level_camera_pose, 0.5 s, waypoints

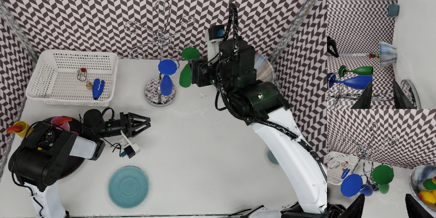R 129 489 435, -25 47 85, 96 3 27, 67. L -36 725 350, 98 1 20, -1 100 -1, 35. Camera 851, 3 87 49, 100 -3 0
R532622359475547585596503527067 L491681338598501520499600499035

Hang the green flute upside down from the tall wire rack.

R534620353475546585596503527067 L491681338598501519499600499036
